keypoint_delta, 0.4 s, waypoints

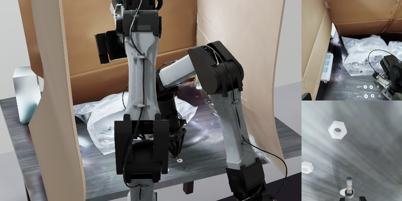R 81 816 1123, 21 97 -8, 42 -1 91, 17. L -77 421 998, -33 54 78, 92 0 39, 92. Camera 844, 0 49 87, 100 0 0

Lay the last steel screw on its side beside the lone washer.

R499514501504497491505499490 L500500500504500502496500498
